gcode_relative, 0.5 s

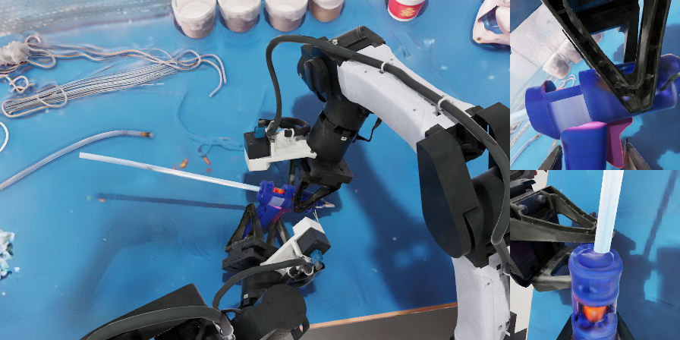R 279 -61 74, -47 47 -75, 87 10 -48, 25. L 264 -9 57, 96 -18 -20, -26 -69 -67, 45. Camera 11 24 904, 36 -3 -93, -15 -99 -2

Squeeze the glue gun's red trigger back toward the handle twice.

T1 G91 G1 X0.9 Y-0.5 Z1.1 A0.3 B0.0 C-0.4 S0.0
T2 G91 G1 X-1.2 Y1.5 Z-0.2 A0.0 B0.0 C0.1 S67.6
